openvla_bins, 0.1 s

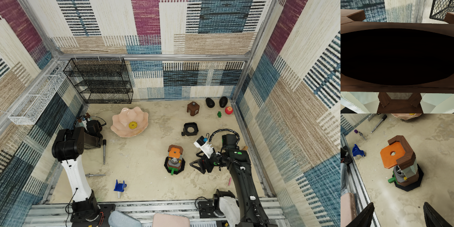R 122 222 759, -74 20 64, 55 -39 74, 70. L -549 83 1060, -65 -32 69, 74 -49 46, 76. Camera 893, -1 -64 -77

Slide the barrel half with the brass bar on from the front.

128 128 128 128 128 128 192 128 128 128 128 128 128 180
